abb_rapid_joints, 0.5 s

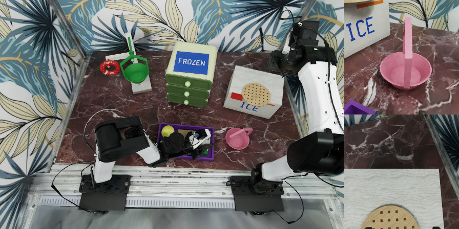R joints -6 85 91 -56 7 9, 388 -369 287, 61 -19 -77, -30 -95 -1, 50. L joints -68 114 32 70 3 1, 162 -125 83, 31 -92 -22, -95 -32 2, 29. Camera -127 11 844, 48 3 -88, 1 -100 -2
T_ROB_R: MoveAbsJ [-6.3,84.8,90.9,-56.1,6.5,8.9], vmax, fine, tool0;
T_ROB_R: g_MoveTo 49.8;
T_ROB_L: MoveAbsJ [-68.0,114.0,32.4,69.8,2.6,0.9], vmax, fine, tool0;
T_ROB_L: g_MoveTo 28.9;

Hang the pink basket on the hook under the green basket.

T_ROB_R: g_MoveTo 50.1;
T_ROB_L: MoveAbsJ [-68.8,114.0,33.4,70.0,2.5,2.2], vmax, fine, tool0;
T_ROB_L: g_MoveTo 29.7;
